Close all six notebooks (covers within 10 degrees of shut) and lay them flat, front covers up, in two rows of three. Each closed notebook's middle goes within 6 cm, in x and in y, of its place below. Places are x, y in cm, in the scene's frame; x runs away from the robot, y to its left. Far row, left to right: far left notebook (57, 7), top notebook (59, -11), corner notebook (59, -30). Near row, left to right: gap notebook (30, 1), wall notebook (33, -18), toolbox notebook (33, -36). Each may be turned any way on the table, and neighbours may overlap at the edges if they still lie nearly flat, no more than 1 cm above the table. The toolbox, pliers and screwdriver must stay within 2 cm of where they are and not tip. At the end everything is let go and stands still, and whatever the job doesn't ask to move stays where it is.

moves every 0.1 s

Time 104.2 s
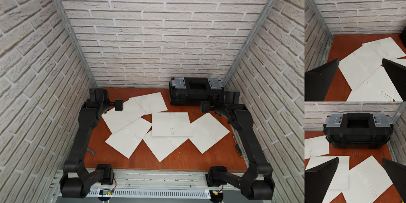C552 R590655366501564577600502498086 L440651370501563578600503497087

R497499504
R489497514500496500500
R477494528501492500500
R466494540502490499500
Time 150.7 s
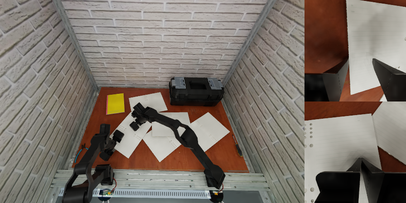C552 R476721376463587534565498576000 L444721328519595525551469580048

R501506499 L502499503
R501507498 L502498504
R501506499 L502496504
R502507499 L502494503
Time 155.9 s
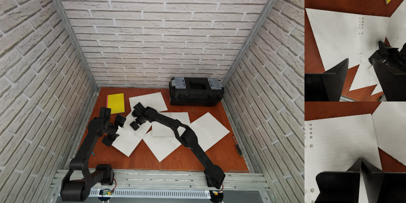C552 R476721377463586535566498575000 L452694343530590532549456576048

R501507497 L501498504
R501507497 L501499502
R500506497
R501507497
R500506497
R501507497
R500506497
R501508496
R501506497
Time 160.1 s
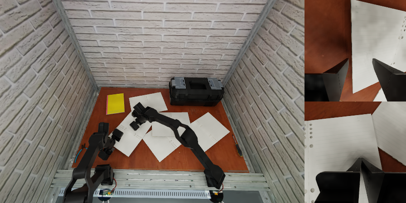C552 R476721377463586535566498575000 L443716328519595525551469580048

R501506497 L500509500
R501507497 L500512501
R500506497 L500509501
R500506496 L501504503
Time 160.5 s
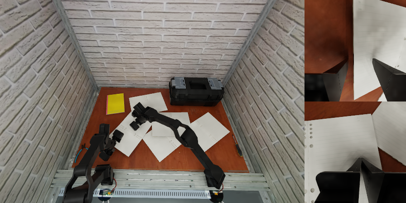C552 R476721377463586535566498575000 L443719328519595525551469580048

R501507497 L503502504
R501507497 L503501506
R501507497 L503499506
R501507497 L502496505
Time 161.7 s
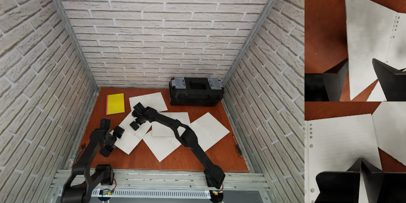C552 R476721377463586535566498575000 L446711331520595525551468580048

R501506497 L505484507503500498500
R501507497 L504484507502500498500
R500507496 L504485508502501497500
R500506496 L505485508503501497500
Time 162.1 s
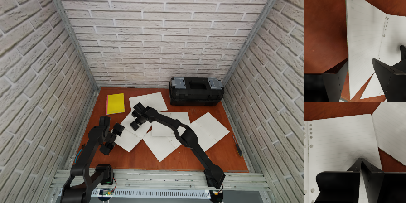C552 R476721377463586535566498575000 L447706333523594527549465580048

R500507496 L506486508502501498500
R501507497 L506486509502501498500
R501507496 L505487509502500498500
R501507497 L506488509502500497500
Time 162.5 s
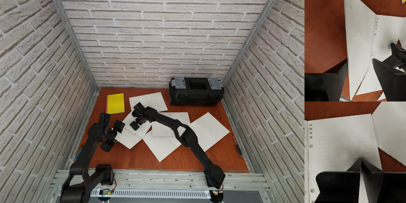C552 R476721377463586535566497575000 L449701337526592529549461578048

R500507497 L506488509502500498500
R500507496 L506488508502501498500
R500507496 L505489508
R501506497 L504491510501500498500
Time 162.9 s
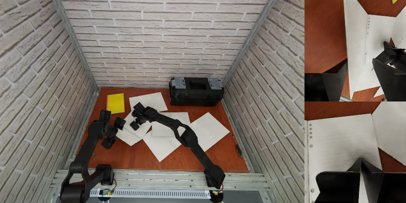C552 R476721377464586535566497575000 L451697340528591531549459577048

R501506497 L504492511501500498500
R500506496 L505492513
R500506496 L505492512502500499500
R500507496 L503495507
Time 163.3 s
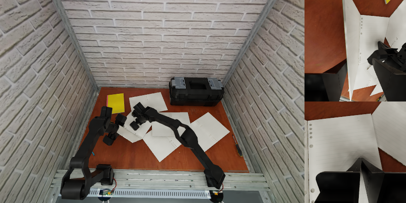C552 R476721377464586535566497575000 L453694344530590532548456576048

R500507496 L501498502
R500507496
R501507497
R501507496
R500507496
R501507497
R500506497
R500506496
R500506497
R501506497
R501506497
R500506496
R500506496 L500500500500500500460
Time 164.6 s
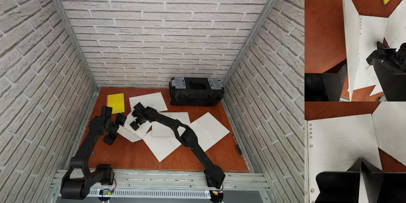C552 R476721377463586535566497575000 L453693344530590533548456576040

R500507496 L500500500500500500460
R501507497 L500500500500500500468
R500506497 L500500500500500500490
R500507496
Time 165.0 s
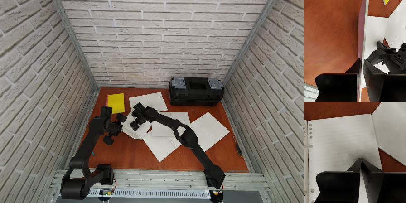C552 R476721377464586535566497575000 L453693344530590533548456576002

R500507496
R501507496
R500500496
R500495497
R500491497
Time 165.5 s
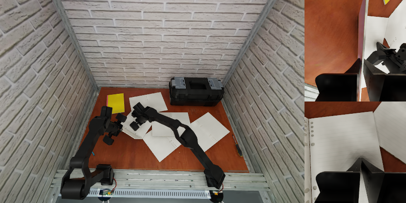C552 R476721376465588533565498576000 L453693344530590533548456576002

R501491498
R504491504 L500497505496500502499
R508493508 L500494509491500505499
R508496507 L501493508492501505499
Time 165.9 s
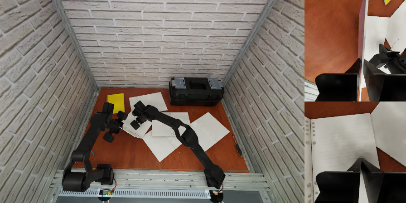C552 R478718377465588532566498576000 L454692347527593527550463578002

R508495507 L500495509491500506499
R508495506 L500496510490500506499
R507495505 L501497509492500505499
R507496506 L501498508492500505499
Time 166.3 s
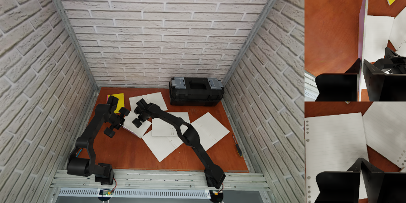C552 R481717380465588532566498576000 L454690350520597515553476582002

R507496506 L500498508492499505499
R508496506 L500498508492500505499
R505496504 L500499505495500503499
R504497503 L500500505495500504499
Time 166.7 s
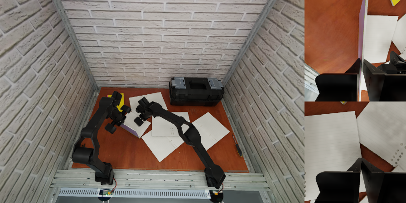C552 R484716381465588532566499576000 L454690353514599506553487584002

R504497504 L501500506495500504499
R505497504 L500499507494500504499
R504496504 L500499506495500503499
R504497503 L500499504496500503499
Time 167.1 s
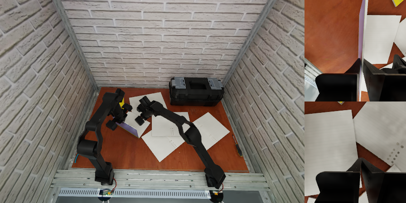C552 R486715383465588532566499576000 L455690356509600499554496584002

R503497503 L500498502497500502499
R503497503 L500497500
R503498502 L500496500
R503498502 L500495500
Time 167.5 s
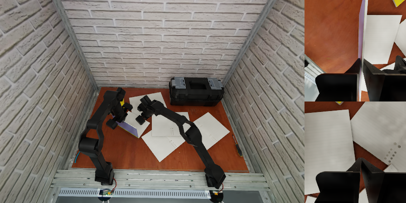C552 R487714383465588532565499576000 L455688356508600497554498584002

R502498502 L500495500
R503497503 L500495500
R503497502 L500495499
R503498503 L500495499
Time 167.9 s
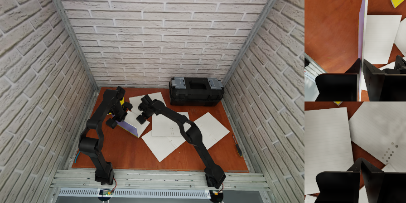C552 R488714384464588532565499576000 L455687356508600497554498584002

R502498502 L500496500
R503498503 L500495500
R502498502 L500496500
L500497500
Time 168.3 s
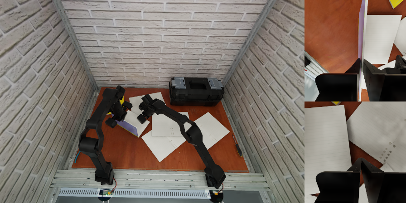C552 R489713385464588532566499576000 L455685356508600497554498584002

hold
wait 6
L498500500
L495500500501503500499
L491501501501506500499
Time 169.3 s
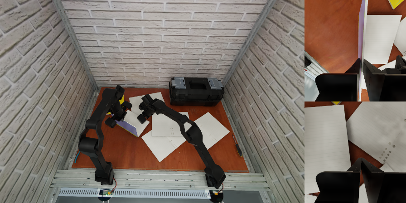C552 R489713385464588532565499576000 L453685356508600497556498583002

L487501502501509501499
L482501502501512501499
L479502501501514501499
L476502500500516502499
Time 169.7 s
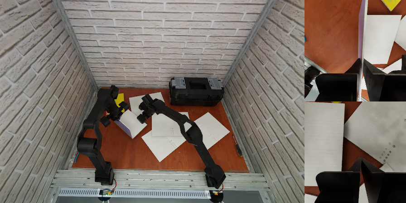C552 R489713385464588532565499576000 L447685357507600497567497574002

L474501500500517502499
L472501500500518501499
L472502499500519501499
L472502497500519501499
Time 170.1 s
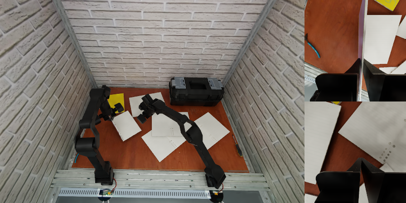C552 R489713385464588532565499576000 L435686357505600496585498553002

L472502496500519501499
L473502495500518501499
L476502494500517501499
L479502495499515501499
